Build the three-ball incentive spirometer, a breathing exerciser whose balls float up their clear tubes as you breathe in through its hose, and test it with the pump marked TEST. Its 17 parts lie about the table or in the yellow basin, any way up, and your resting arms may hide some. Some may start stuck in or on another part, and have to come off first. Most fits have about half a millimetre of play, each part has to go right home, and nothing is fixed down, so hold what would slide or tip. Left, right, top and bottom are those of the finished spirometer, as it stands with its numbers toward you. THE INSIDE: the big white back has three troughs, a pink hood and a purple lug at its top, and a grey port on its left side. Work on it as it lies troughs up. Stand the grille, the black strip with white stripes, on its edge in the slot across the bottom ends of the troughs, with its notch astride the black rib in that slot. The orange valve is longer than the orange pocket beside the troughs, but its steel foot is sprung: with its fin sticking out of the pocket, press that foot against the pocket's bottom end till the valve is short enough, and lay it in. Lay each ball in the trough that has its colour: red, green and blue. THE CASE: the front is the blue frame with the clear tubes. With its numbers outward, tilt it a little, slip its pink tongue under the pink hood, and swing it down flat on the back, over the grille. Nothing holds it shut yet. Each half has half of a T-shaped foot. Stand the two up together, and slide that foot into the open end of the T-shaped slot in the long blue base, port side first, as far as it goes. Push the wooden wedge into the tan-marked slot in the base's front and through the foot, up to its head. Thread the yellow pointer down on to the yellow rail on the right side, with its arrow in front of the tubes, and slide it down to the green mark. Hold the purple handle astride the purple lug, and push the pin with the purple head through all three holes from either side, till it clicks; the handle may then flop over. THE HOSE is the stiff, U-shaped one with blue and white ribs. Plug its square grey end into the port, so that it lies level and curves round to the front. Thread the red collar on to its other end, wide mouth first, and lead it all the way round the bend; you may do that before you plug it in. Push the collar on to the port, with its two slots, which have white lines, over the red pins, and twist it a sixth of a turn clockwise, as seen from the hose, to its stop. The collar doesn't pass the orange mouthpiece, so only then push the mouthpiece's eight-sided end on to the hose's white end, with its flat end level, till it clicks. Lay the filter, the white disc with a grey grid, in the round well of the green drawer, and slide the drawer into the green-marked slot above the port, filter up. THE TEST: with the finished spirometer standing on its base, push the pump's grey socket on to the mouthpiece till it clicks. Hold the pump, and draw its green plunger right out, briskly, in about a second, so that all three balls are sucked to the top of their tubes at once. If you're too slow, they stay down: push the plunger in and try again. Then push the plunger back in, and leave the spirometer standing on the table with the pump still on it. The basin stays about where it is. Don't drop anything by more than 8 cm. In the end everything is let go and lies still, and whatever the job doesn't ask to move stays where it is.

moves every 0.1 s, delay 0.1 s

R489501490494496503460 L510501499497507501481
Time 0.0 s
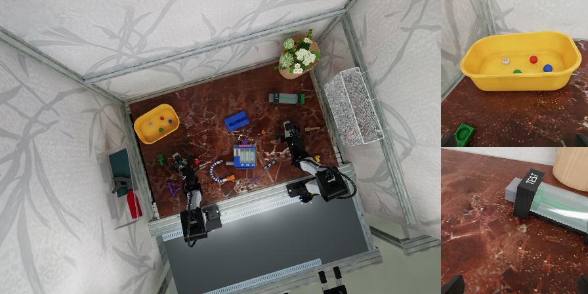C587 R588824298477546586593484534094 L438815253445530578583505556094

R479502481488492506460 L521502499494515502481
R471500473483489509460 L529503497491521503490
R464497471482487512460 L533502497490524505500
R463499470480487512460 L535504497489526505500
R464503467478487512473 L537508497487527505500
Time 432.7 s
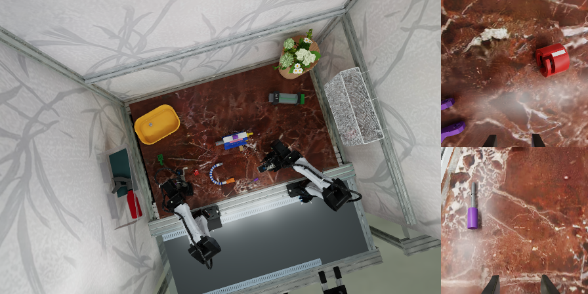C587 R560827233449583477454496589034 L453825208514595527596480521027

R500502462501496507500 L450492501509491513500
R500502466501497507500 L451493501509492513500
R498499477501498507500 L457491508510495514500
R495496491501500506500 L458490511511497514500
R493494501501501505500 L459489514511498515500
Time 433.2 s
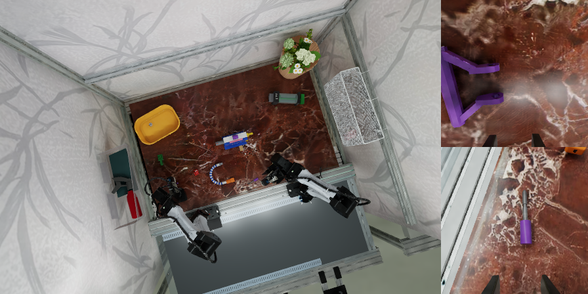C587 R563831217448581473448495585034 L444829197511597520591482537027

R494493502501501504500 L457489513511497515500
R496494501501500504500 L458488515511497516500
R496494501501500503500 L458487518512498517500
R496494501501500503500 L459486519512498517500
R497495500501500503500 L459486520513499517500
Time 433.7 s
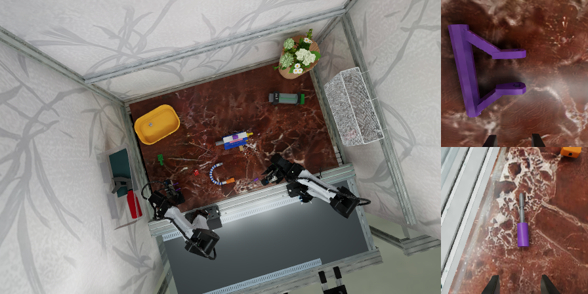C587 R562831218446580474449494586034 L441831193510598516589484542027

R497495500 L460486520512499517500
R498497500 L459486520512499517500
L460485520512499517500
L461484521513499517500
L462483524514500517500
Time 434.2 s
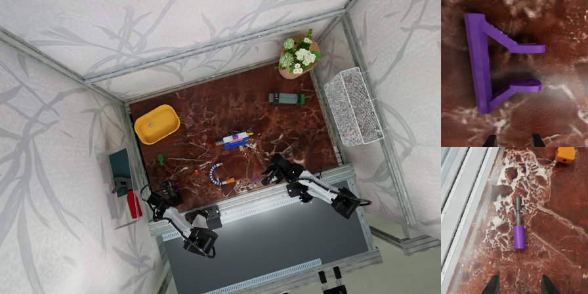C587 R561829218445579475449492586034 L439832190509599514588485545027

L463483525514501517500
L464483525514501517500
L464483525514501517500
L464483525514501516500
L467483524513501516500
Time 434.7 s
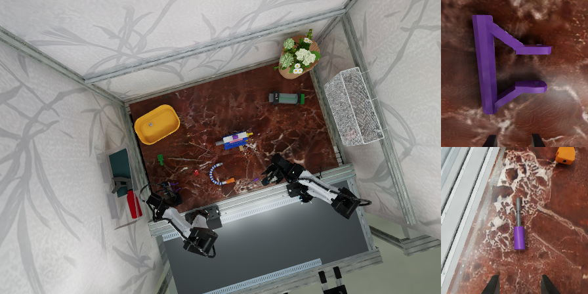C587 R561829218444579475449492586034 L437832190508599515588486546027

L470484522512501514500
L476487518509500512500
L483492513506500508500
L489497508503500505500
L493499505502500503500
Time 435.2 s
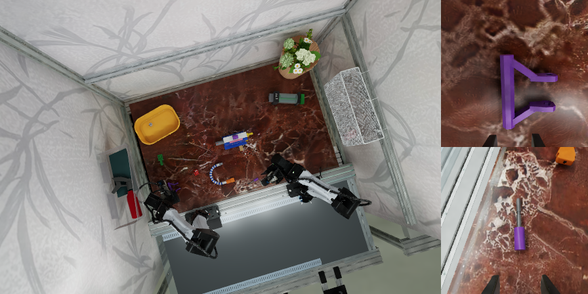C587 R561829218444579475449492586034 L431828195497597524589491544027

L496499503
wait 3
L501501499
L501501499
L501501499
L501501499
L501501499
L501501499
L501501499
L500510502
L499517504
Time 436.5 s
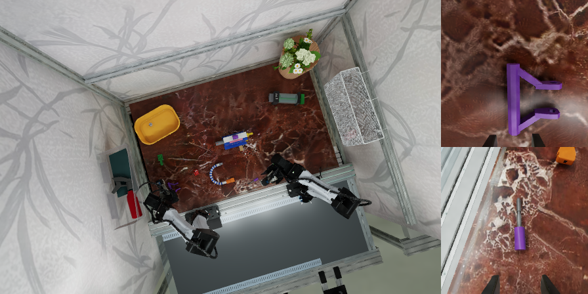C587 R561829218444579474449492586034 L429828196495596526590493544027

L498517504
L500519504501499500500
L500518504
L500519504
L501515503
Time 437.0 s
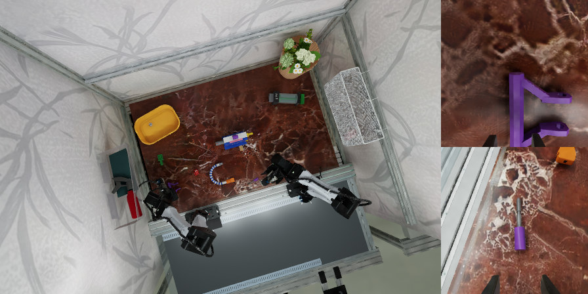C587 R561829218444579474449492586034 L428833198495596526589493545027

L501512503
L502512502
L503513502
L505514501
L504514501
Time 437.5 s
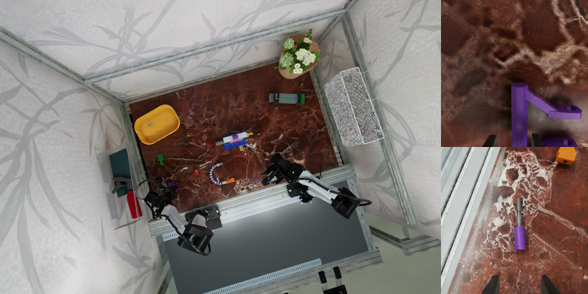C587 R561829218444579474449492586034 L427836199494596527589493545027

L504513501
L504511500
L505508500
L505506499
L506506498
